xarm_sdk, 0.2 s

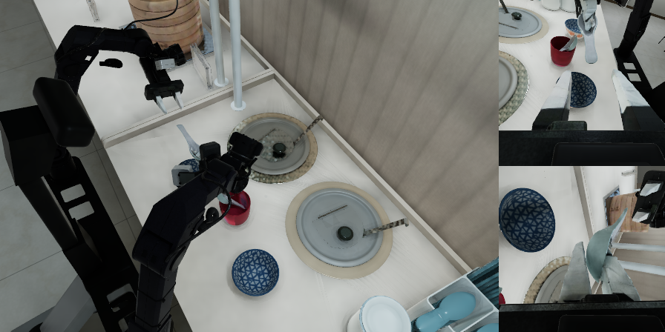R 316 -45 202, -4 89 -45, 27 44 86, 12. L 335 111 231, -14 -97 -21, -96 8 25, 43. Camera 113 -559 920, 33 47 -82, 81 -59 -1
right.set_servo_cartesian([315.7, -44.6, 202.4, 117.5, -15.3, 175.0])
right.set_gripper_position(98)
left.set_servo_cartesian([334.8, 111.2, 231.4, 129.0, -70.9, -45.5])
left.set_gripper_position(363)

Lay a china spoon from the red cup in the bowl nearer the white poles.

right.set_servo_cartesian([315.8, -44.6, 202.5, 117.5, -15.4, 175.1])
right.set_gripper_position(0)
left.set_servo_cartesian([333.1, 103.8, 227.9, 127.2, -71.1, -43.3])
left.set_gripper_position(355)
